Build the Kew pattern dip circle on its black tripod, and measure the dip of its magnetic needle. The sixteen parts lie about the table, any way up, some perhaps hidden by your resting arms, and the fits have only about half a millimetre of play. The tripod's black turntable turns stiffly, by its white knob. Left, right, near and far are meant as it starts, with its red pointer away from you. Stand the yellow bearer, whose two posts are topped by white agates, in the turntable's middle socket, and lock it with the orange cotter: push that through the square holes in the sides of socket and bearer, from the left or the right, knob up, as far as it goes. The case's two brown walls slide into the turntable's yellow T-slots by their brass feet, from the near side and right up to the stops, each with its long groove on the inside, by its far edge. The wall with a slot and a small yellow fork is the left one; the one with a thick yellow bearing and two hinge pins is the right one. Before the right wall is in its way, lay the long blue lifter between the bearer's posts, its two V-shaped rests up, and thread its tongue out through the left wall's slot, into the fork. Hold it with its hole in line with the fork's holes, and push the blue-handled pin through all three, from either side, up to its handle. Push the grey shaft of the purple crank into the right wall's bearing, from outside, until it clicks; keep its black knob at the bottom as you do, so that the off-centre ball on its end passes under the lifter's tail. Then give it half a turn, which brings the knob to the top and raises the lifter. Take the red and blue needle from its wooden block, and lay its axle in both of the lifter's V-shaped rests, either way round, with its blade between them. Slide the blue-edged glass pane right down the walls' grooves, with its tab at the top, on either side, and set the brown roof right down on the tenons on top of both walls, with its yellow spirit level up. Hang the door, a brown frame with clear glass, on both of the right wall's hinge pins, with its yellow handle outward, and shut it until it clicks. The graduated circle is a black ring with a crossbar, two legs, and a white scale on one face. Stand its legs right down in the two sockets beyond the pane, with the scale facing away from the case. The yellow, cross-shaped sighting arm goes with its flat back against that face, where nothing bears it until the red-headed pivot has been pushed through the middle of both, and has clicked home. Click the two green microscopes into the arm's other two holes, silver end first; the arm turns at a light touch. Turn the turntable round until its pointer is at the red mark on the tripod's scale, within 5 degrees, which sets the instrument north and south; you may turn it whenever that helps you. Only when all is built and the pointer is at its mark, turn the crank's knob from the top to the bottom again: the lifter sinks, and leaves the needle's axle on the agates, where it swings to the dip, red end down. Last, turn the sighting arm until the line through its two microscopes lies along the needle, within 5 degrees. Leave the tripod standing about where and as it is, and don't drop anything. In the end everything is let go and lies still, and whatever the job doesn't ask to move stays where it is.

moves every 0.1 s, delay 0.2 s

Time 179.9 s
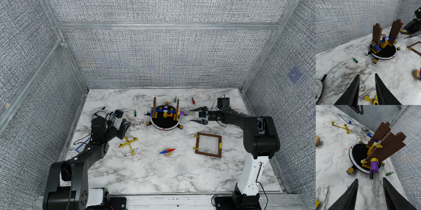C551 R544698389408529525504441581052 L457691370551539577583501444034

R501503504550487503500
R500495509548489502500
R494494507541489502500
R489498504535490502500
R489503501527491501500
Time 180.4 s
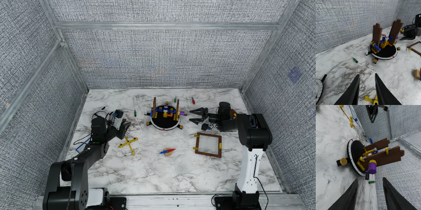C551 R544700392403509522499407536052 L457691370551539577583501444034

R492507501522493500500
R494507504518495500500
R496508507515497500500
R498505504512498500500
R499501500510497500500
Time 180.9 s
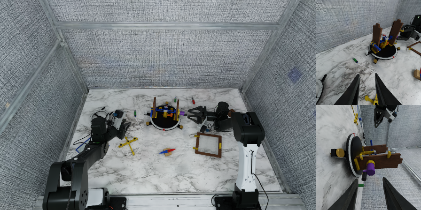C551 R542701395401502516499400509052 L457691370551539577583501444034

R499499497508498500500
R499500498506498500500
R500502498504499500500
R500503499
R500504499
